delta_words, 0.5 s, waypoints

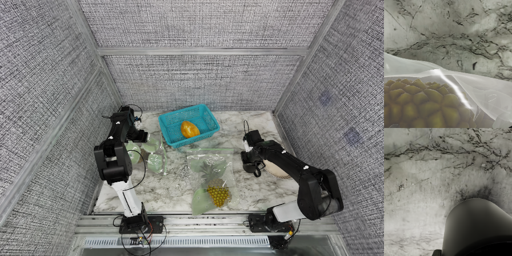R 300 805 419, -2 96 27, 99 0 10, 8. L -312 767 519, 2 99 14, 100 -2 -2, 81. Camera 887, 0 78 63, 100 0 0

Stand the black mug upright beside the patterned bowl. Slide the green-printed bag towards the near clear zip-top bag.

R left 1 up 5 away 1 tipaway 0 open 12 L right 2 up 1 near 11 tipnear 1 open 1
